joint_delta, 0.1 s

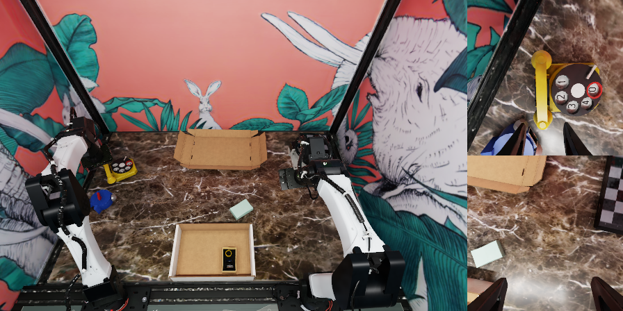R joints 4 77 71 -53 -3 -5, 331 -270 193, 49 9 -86, 17 -98 0, 84. L joints 17 120 107 -57 -4 -11, 460 457 112, 30 17 -94, 48 -88 0, 41. Camera -126 -58 870, 64 -1 -77, -1 -100 0

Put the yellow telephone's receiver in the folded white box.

R500500500500500500499 L506502501506500495501
